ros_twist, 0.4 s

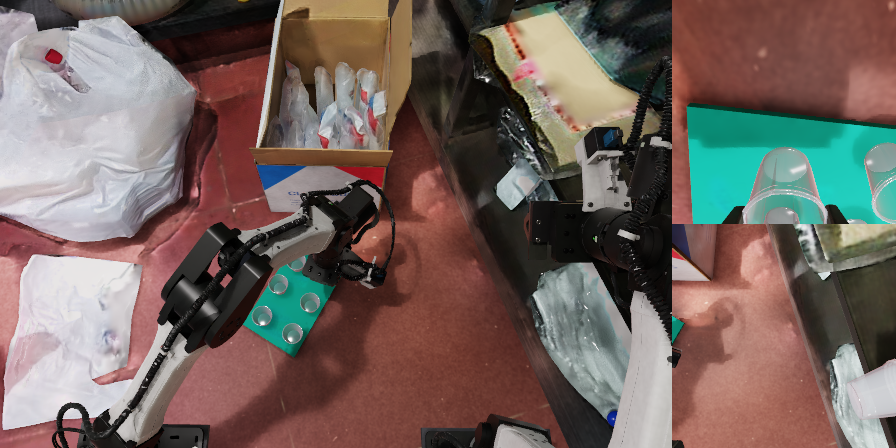R 272 -324 466, 50 -1 -87, 1 -100 1, 94. L 336 -14 72, -1 2 -100, -93 36 1, 35. Camera 17 -36 1055, 39 1 -92, 1 -100 0

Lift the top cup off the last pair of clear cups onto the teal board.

right_twist: {linear: {x: 0.000, y: 0.000, z: 0.000}, angular: {x: 0.00, y: 0.00, z: 0.00}}
right_gripper: {position: 0.094}
left_twist: {linear: {x: -0.002, y: 0.001, z: -0.002}, angular: {x: 0.00, y: 0.00, z: 0.00}}
left_gripper: {position: 0.033}
